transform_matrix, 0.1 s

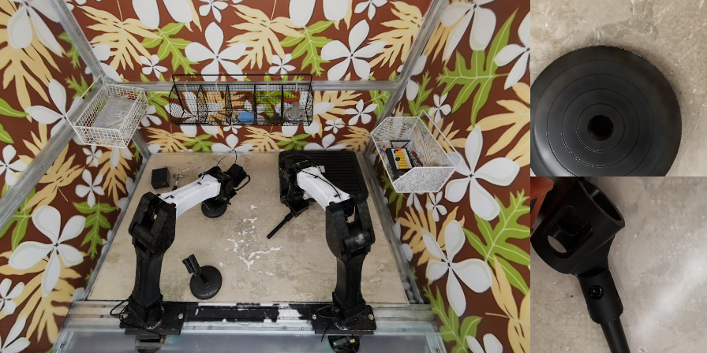R 354 -162 91, -1 4 -100, -86 -52 -1, 51. L 410 143 76, 32 33 -89, 73 -68 1, 79. Camera -101 -70 889, 62 2 -79, 1 -100 -2
right matrix: 0.518 -0.855 -0.008 0.354 -0.854 -0.518 0.037 -0.162 -0.035 -0.012 -0.999 0.091; gripper: 0.051
left matrix: 0.599 0.733 0.322 0.410 0.653 -0.680 0.333 0.143 0.463 0.011 -0.886 0.076; gripper: 0.079

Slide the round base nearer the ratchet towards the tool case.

right matrix: 0.506 -0.863 -0.005 0.356 -0.862 -0.506 0.034 -0.163 -0.032 -0.013 -0.999 0.085; gripper: 0.050
left matrix: 0.600 0.732 0.322 0.410 0.652 -0.681 0.333 0.143 0.463 0.010 -0.886 0.076
